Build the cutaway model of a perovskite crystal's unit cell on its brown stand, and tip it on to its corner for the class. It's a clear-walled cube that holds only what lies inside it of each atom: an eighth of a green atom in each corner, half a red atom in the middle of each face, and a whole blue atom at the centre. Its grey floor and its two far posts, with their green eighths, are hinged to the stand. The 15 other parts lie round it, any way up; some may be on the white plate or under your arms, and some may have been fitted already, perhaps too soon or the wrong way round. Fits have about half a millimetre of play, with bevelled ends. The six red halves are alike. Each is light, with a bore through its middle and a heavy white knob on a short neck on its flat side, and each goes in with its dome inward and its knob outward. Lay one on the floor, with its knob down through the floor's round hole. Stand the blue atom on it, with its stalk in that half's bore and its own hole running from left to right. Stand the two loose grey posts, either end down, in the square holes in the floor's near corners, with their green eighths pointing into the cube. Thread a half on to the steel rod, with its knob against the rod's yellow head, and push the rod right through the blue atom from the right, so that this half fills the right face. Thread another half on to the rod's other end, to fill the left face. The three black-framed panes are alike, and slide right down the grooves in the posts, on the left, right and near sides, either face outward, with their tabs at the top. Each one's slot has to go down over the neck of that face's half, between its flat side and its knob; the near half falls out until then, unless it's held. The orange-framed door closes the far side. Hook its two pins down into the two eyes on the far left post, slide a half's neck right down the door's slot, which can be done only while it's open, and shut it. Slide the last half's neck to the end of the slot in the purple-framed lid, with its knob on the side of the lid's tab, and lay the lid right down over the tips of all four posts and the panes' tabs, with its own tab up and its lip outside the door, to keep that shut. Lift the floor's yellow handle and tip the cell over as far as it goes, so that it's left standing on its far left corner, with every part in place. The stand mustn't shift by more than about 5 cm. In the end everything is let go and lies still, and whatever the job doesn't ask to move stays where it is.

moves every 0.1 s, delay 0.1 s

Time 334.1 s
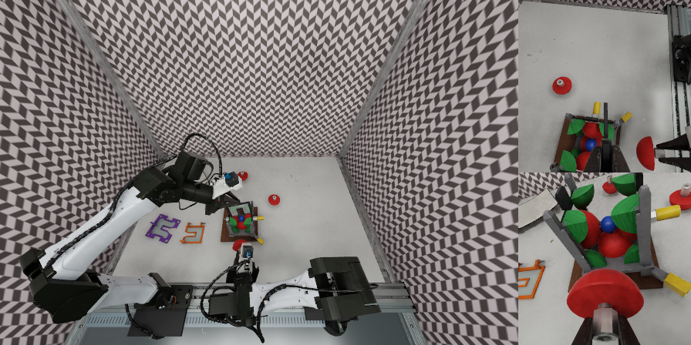C551 R482674295483539591595530505018 L483627320575565512514502401007

R492497513515509522490 L498505488498511503493
R497499515514509519490 L498506488497510503493
R499499516513509516490 L498505489497509502493
R502497516511508513490 L498504489496507502493
R501491513510507511490 L498502490496505501493
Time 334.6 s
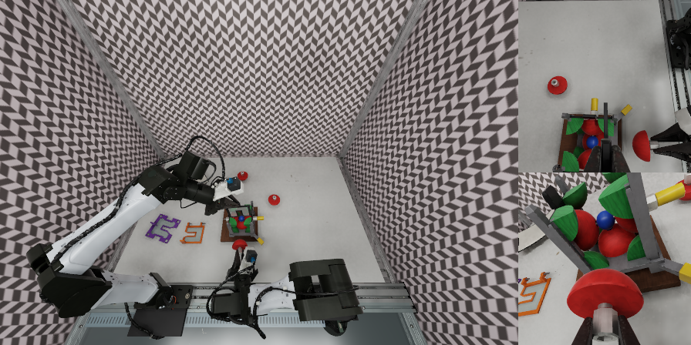C551 R481680297483530594591542503018 L483629319574567507506505400007

R500486514509506509490 L499504490495504501493
R499484514508505506490 L499507491495503500493
R501485516508505504490 L499509491494503500493
R501485513508504503490 L499509491494502500493
R501485512507504503490 L499508492495502500493
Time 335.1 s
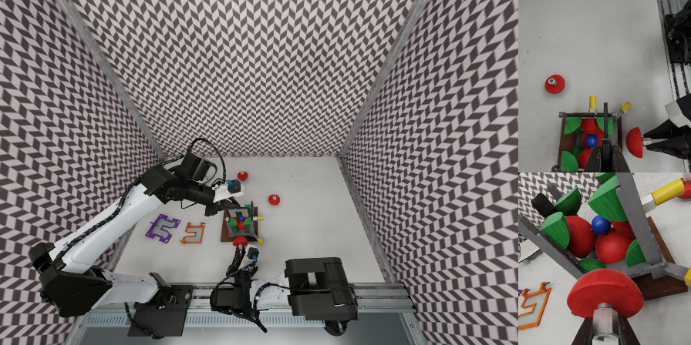C551 R481681301484527595588547502018 L482632318573569506503504400007

R500484513507504503490 L500507492496502499493
R501484512507504504490 L500506492496502499493
R501485512506504504490 L500504492496502499493
R501485510506504504490 L500501493497502498493
R500484509505504504490 L499500492497502498493
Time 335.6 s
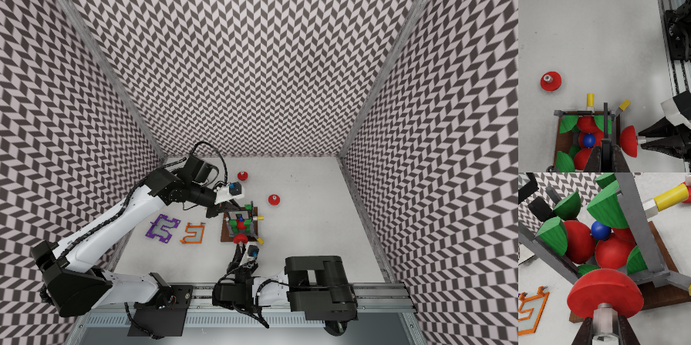C551 R481681303484525595589546503018 L482635318572569505503504400007

R501485507505504504490 L499500492496502498493
R501486506505503503490 L499498491496502498493
R501486506505503504490 L499496491497502498493
R502487506505504504490 L499497491496502498493
R502487505504504504490 L499497491496502499493
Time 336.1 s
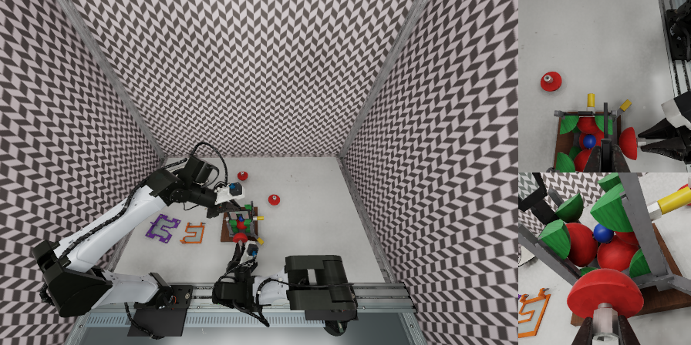C551 R480680304484524596589546503018 L483635319572569505503504400007

R502488503504503503490 L498498492497502499493
R500491502502502503490 L498498493
R499492501501501502490 L497499494
R499495501 L498500496
R499496500 L498501498
